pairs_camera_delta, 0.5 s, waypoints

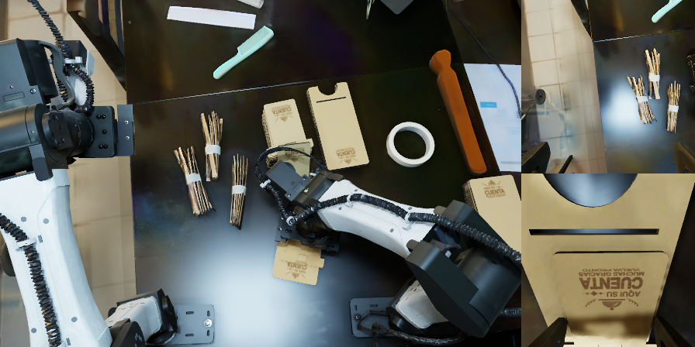R 91 129 909, -1 39 92, 98 17 -7, 72. L -239 -66 658, 0 -16 99, 100 -2 0, 94. Camera 918, 0 -33 -94

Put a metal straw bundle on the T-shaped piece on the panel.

R: position x=-7 y=-6 z=+4 rotation rx=+1.8 ry=-1.2 rz=+0.5 grip=+18 | L: position x=+0 y=+0 z=+0 grip=+1
